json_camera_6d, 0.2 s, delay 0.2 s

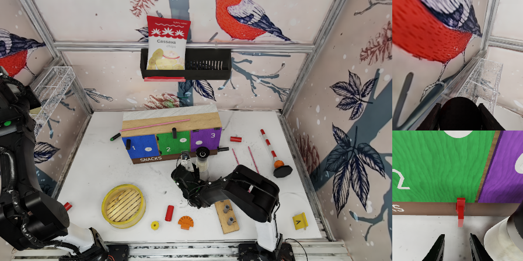R -48 154 927, -14 -43 89, 99 -11 10, 29. L -589 -131 679, -51 -54 68, 86 -39 34, 43. Camera 883, 2 -63 -77
{"right": {"position": [-0.048, 0.154, 0.927], "rotation": [-0.050, -0.895, -0.443, 0.989, -0.106, 0.101], "gripper": 0.029}, "left": {"position": [-0.589, -0.131, 0.679], "rotation": [-0.083, -0.750, -0.656, 0.859, -0.388, 0.335], "gripper": 0.043}}

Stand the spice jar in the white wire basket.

{"right": {"position": [-0.048, 0.154, 0.927], "rotation": [-0.050, -0.895, -0.443, 0.989, -0.106, 0.101], "gripper": 0.028}, "left": {"position": [-0.589, -0.123, 0.693], "rotation": [-0.074, -0.743, -0.665, 0.859, -0.386, 0.336], "gripper": 0.000}}
